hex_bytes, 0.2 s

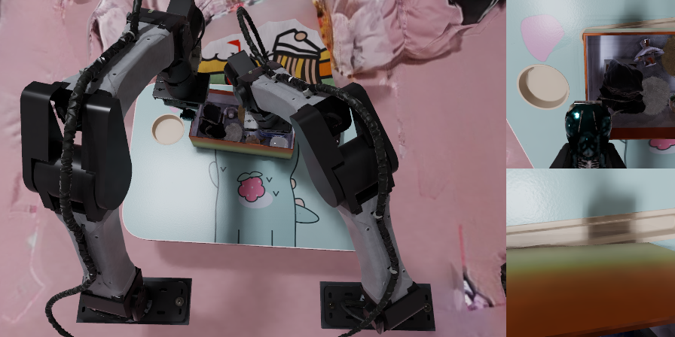R 45 794 338, 19 97 13, 97 -17 -14, 64. L -138 692 341, 0 100 0, 99 0 -15, 28. Camera 819, 0 96 28, 100 0 0

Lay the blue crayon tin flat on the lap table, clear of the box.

85D82D67E80C81B7F9613800800800800800800C2A
